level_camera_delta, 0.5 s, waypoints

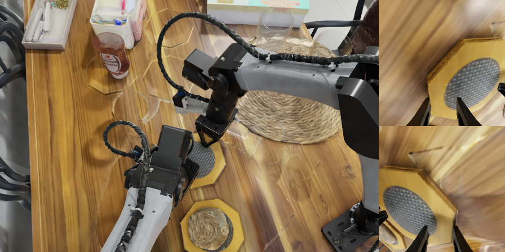R 49 689 264, -18 93 -31, 51 36 79, 33. L -13 688 169, 19 94 28, 51 -34 79, 34. Camera 714, 0 92 40, 100 0 0

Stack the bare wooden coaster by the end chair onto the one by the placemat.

R502500500501501499502 L500500500500500501511
